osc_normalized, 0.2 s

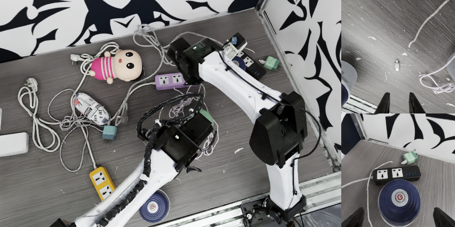R 456 -286 147, 28 -80 -53, -94 -34 2, 88. L 213 -38 101, 0 1 -100, 64 -77 0, 25. Camera 147 -4 772, 30 -9 -95, -26 -96 1

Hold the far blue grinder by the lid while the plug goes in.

[0.011, -0.033, -0.029, 0.002, -0.001, -0.003, -1.00, -0.001, -0.001, -0.080, -0.005, -0.002, -0.004, 0.43]
